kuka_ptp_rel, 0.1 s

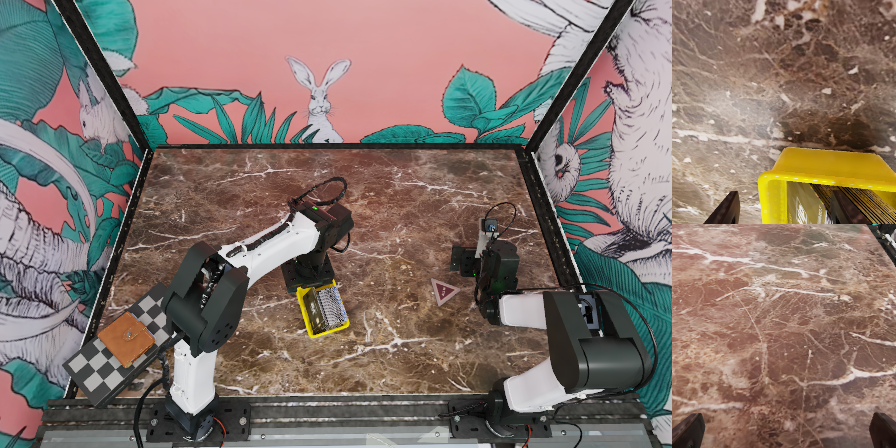R joints 1 91 23 38 9 -3, 379 -325 49, 86 -14 -50, -9 -99 11, 95. L joints -39 114 87 -71 -5 -57, 270 100 58, -6 15 -99, 30 -94 -16, 53. Camera -93 42 893, 54 -2 -84, -1 -100 1

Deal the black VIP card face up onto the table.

L: GRIP(53.3)
